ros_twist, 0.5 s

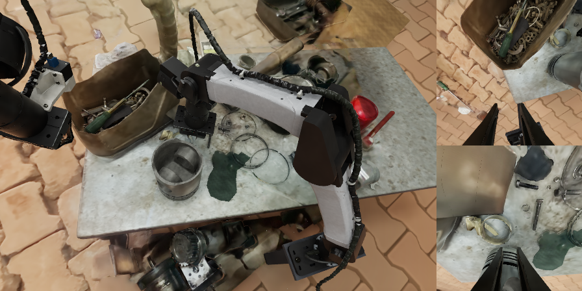R 375 -43 66, 6 4 -100, -39 -92 -6, 24. L 337 229 218, 26 -6 -96, -45 -89 -7, 35. Camera 53 46 623, 43 -24 -87, -27 -96 13

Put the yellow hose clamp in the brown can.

right_twist: {linear: {x: 0.002, y: 0.000, z: -0.040}, angular: {x: 0.00, y: 0.00, z: 0.00}}
right_gripper: {position: 0.024}
left_twist: {linear: {x: -0.116, y: 0.073, z: -0.005}, angular: {x: -0.11, y: -0.10, z: 0.41}}
left_gripper: {position: 0.037}
